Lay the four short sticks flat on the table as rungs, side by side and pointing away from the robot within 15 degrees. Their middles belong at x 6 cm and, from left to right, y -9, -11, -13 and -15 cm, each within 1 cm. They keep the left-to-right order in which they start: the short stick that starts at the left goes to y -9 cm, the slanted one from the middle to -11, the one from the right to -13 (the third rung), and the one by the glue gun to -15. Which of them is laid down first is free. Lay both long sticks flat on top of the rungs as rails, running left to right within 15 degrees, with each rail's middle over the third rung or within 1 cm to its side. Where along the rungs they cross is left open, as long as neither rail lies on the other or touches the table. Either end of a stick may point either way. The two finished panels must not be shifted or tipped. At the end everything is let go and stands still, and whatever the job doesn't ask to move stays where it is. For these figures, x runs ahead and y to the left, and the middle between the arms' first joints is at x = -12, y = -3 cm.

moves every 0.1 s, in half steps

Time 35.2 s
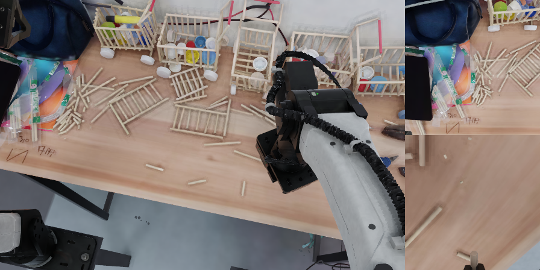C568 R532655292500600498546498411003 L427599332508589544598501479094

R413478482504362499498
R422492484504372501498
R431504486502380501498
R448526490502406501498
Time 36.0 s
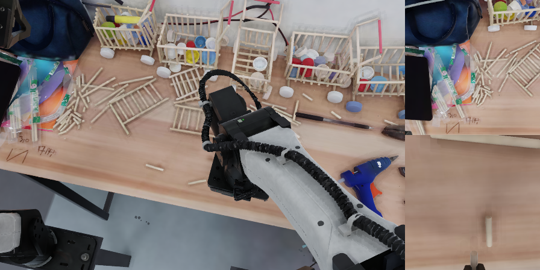C568 R517664287502600496597497474003 L427599332508589544598501479094

R490534517509488504498
R492524516509490504498
R491518514507490502498
R493512512507492502498
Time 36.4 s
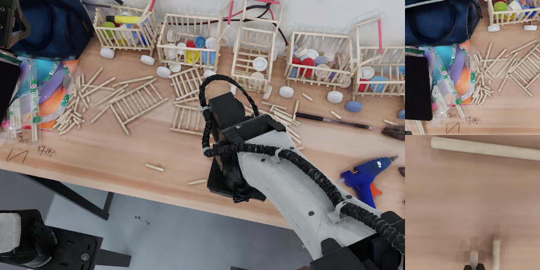C568 R516668288501600498597499476003 L427599332508589544598501479094

R494508510504492501498
R495506505504492501498
R495502505504492501498
R497500503502492500498
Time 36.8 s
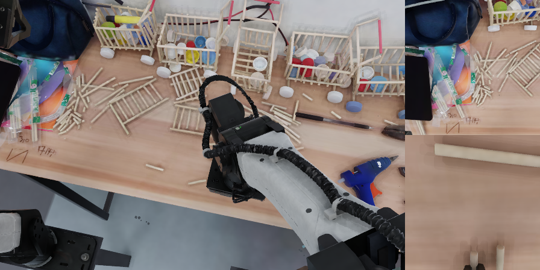C568 R516669289501600499597499476003 L427599332508589544598501479094

R497500503502492500498
R497498503502492500498
R497498503502492500498
R497498503502492500498
R495498503502492500498
R497498503502492500498
R497498503502494500498
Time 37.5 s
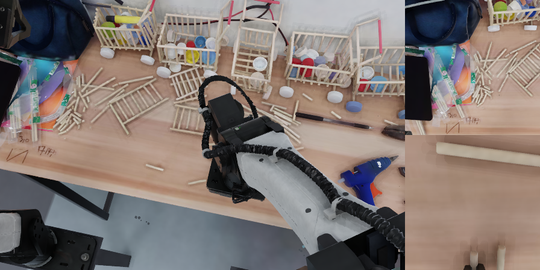C568 R516669288501600499597499477003 L427599332508589544598501479094

R497498503502494500498
R497498503
R497498503
R497498503502494500514
R497498505502496500510
R497498505502496500507
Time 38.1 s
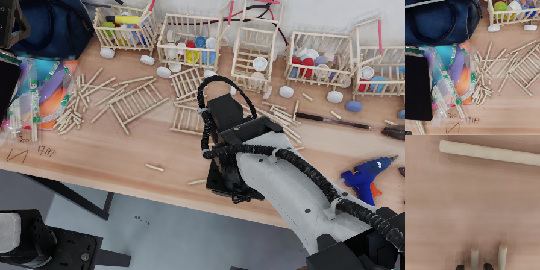C568 R516669288501600499597499478013 L427599332508589544598501479094

R497498505
R497498505
R497498505
R497456505
R497416505
R491394504502512501500
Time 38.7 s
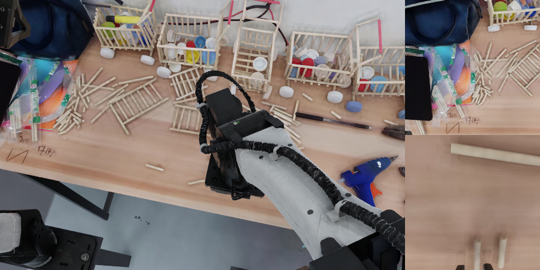C568 R515664290500600499598500479013 L427599332508589544598501479094

R486390501502526501500
R474420488498558499523
R465446484493584498523
R456468488494612499512
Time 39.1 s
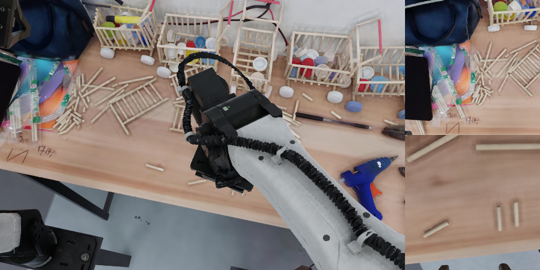C568 R508653291499600502591502458035 L427599332508589544598501479094

R450482496494632499500
R449504500494638499500
R447518503496638499500
R460536504498616500500
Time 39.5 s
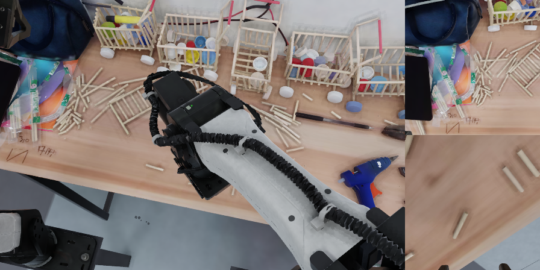C568 R500655290501600498553498415035 L427599332508589544598501479094

R466548512502596501500
R479554513505566503500
R489562507502542501500
R497556503500524502500
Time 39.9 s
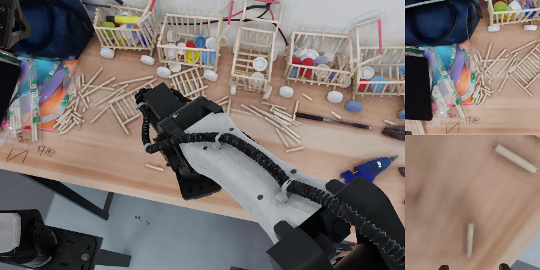C568 R497664291501600498525498403035 L427599332508589544598501479094

R495546505502514501500
R495532505502510501500
R499524502502508501500
R500518500500508502500
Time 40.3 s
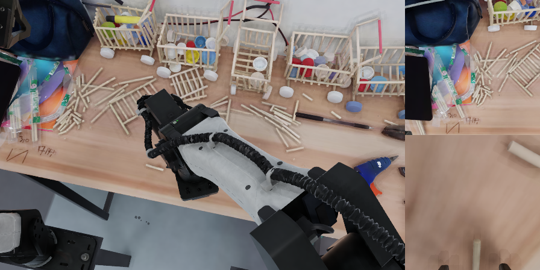C568 R496669292500600500523500403035 L427599332508589544598501479094

R501514496500506500500
R503510495498506499500
R503508495498506499500
R504506493498506499500
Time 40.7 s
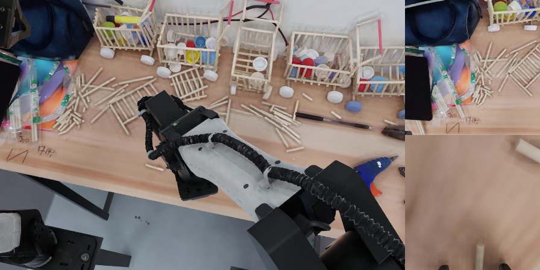C568 R496670293499600501522501403035 L427599332508589544598501479094

R504506493498506499500
R506504492498506499500
R506504490496506499500
R506504490496506499500
R506504490496506499500
R506504492497506497500
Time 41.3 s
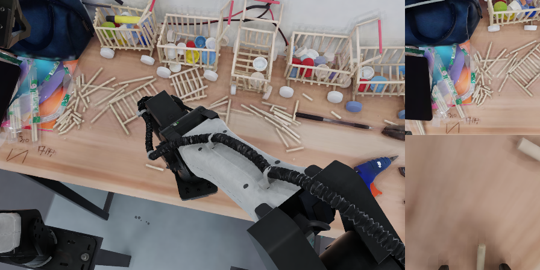C568 R496670293499600501522501402035 L427599332508589544598501479094

R506504492497506497500
R506504492497504497500
R506504492
R506504492
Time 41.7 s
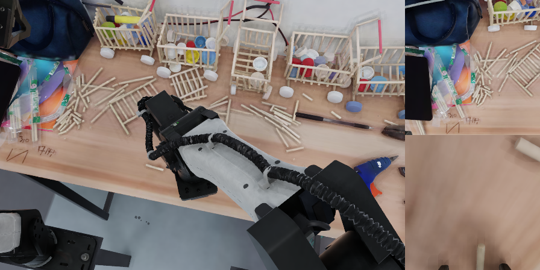C568 R496670293499600501521501402035 L427599332508589544598501479094

R506504492496504499464
R506504492496504499464
R506504492498504499487
R506504492
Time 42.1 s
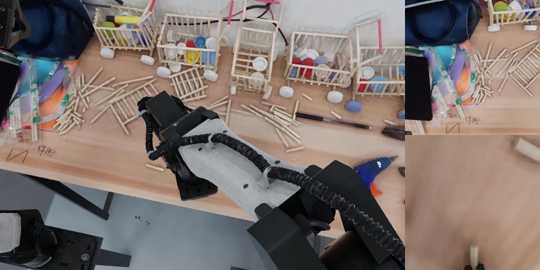C568 R496670293499600501521501402003 L427599332508589544598501479094

R506504492
R506502492
R504462493
R504420493
R510398491498488499498
R513386495500474500498
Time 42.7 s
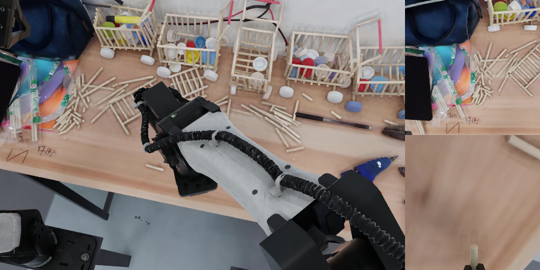C568 R496662293499600501523502403003 L427599332508589544598501479094

R533412484498442499498
R550438476494416493498
R561462473494392493498
R562472477497376497498
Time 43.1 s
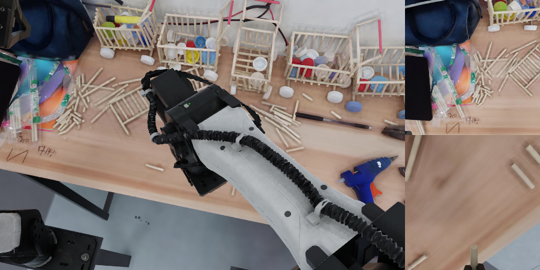C568 R501654292499600501558501418003 L427599332508589544598501479094

R558492478498372499498
R558512476497372497498
R546532479497392497498
R532544488500414500498
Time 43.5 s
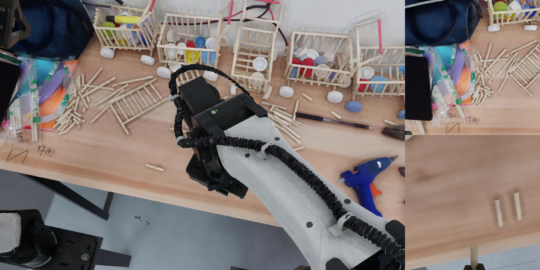C568 R509658288502600496592497461003 L427599332508589544598501479094

R515546503505444505498
R503544512510466506498
R498536517510482506498
R496532517509490504498
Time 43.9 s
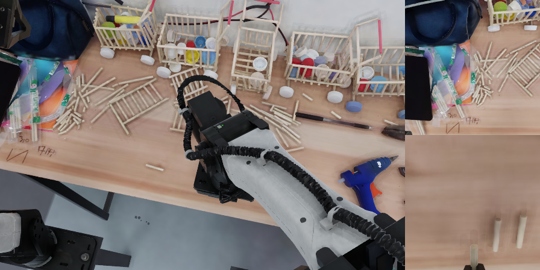C568 R511665287501600497598498478003 L427599332508589544598501479094

R498526517507496502498
R499522513
R500514510
R502510508
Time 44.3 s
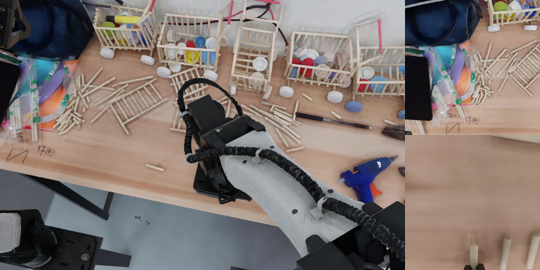C568 R510668288501600499598499479003 L427599332508589544598501479094

R501506506
R503504505
R503504503
R505502503
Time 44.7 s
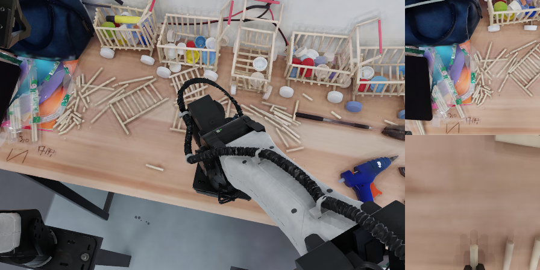C568 R510669289500600500598500479003 L427599332508589544598501479094

R504502501
R504502501
R504502501
R504502501
R504502501
R504502501
R502502501
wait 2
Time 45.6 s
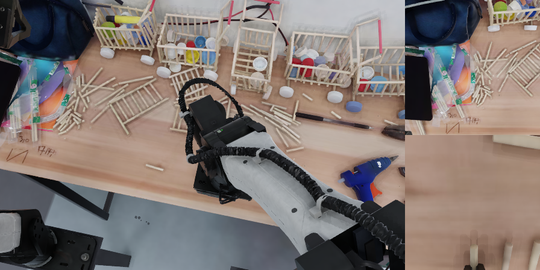C568 R510669289500600500598500479003 L427599332508589544598501479094

hold
R500500502500500500514
R502500501500500500510
R502500500500500500507
hold
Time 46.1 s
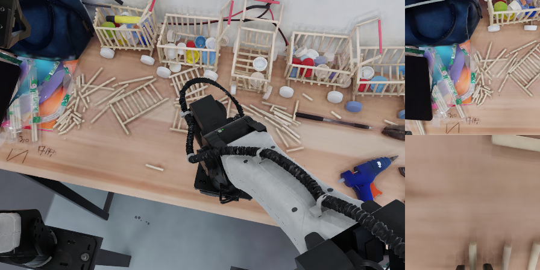C568 R510669289500600500598500479013 L427599332508589544598501479094

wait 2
R498458500
R498416500
R489394505500486500500
R478386510502472501500
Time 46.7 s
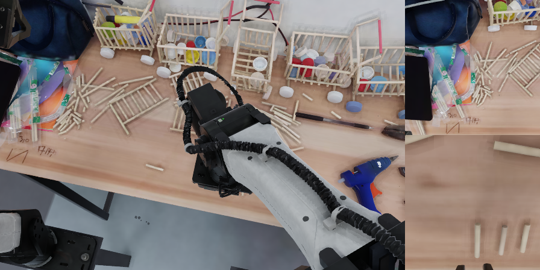C568 R509660291500600501598501482013 L427599332508589544598501479094

R462416503498442499523
R446442499495416497523
R425464504495388495512
R415478512495374495500
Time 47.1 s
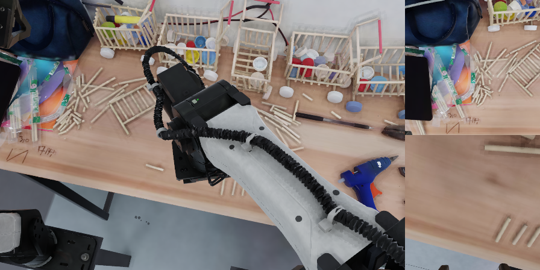C568 R499652294499600501597500522035 L427599332508589544598501479094

R408488518497366495500
R405490523499362496500
R411502524500370498500
R419514522500380498500
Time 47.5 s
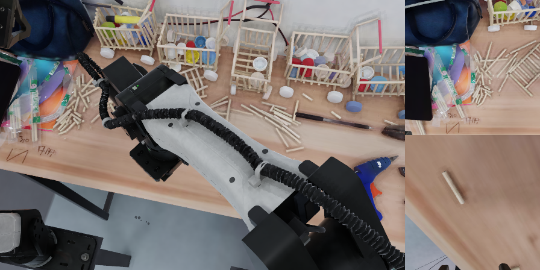C568 R484654298500600500564500577035 L427599332508589544598501479094

R440534515500406498500
R452548514502426500500
R466552512503454503500
R474554512505472505500
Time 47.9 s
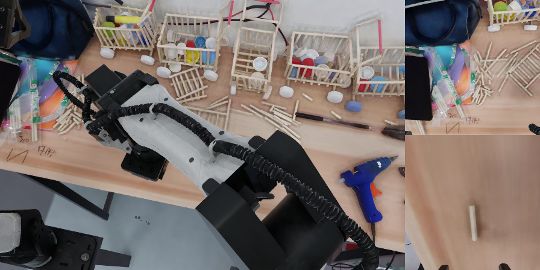C568 R479662299502600498534501594035 L427599332508589544598501479094

R485550506505486503500
R486544503502492501500
R487532505502494501500
R487524505502496501500
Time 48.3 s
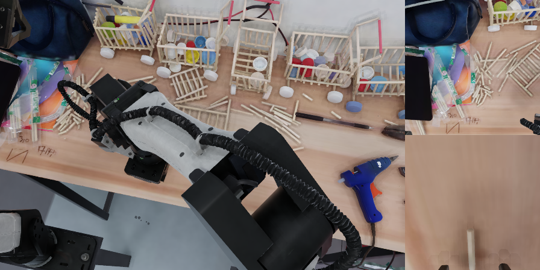C568 R478668299501600499531501595035 L427599332508589544598501479094

R490518500
R491516498
R493512498
R493508498
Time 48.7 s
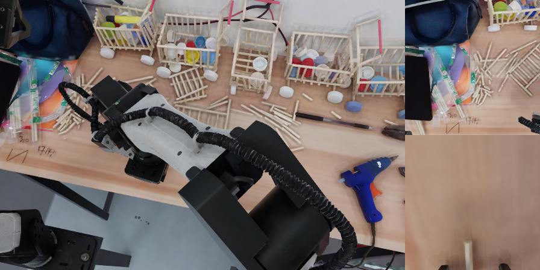C568 R478669300500600500531500595035 L427599332508589544598501479094

R495506495
R495506495
R495506495
R495506495
R495506495
R495506495
R497504495
hold
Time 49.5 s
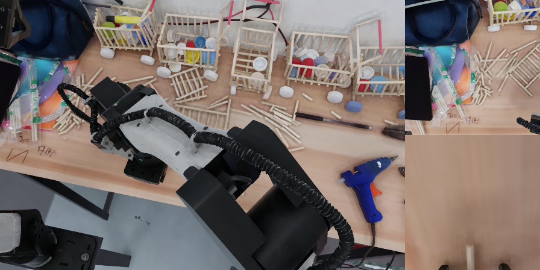C568 R477670300501600500530500595035 L427599332508589544598501479094

hold
R498502499
R498502499
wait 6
R498502499500498500465
R498502499500498500465
R500502498500500500486
